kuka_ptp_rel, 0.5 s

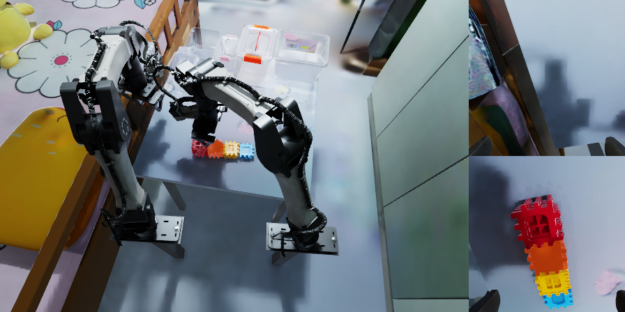R joints 45 120 108 -76 0 -35, 288 65 114, 2 2 -100, 99 -16 2, 94. L joints 7 112 101 -79 0 27, 368 278 131, -1 0 -100, -34 -94 1, 94. Camera -167 -38 828, 46 3 -89, 6 -100 0

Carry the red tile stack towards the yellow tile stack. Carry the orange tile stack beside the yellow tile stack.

R: PTP_REL {A1 -8.17, A2 -8.47, A3 -10.49, A4 1.89, A5 0.23, A6 11.43}
R: GRIP(94.0)
L: GRIP(94.0)
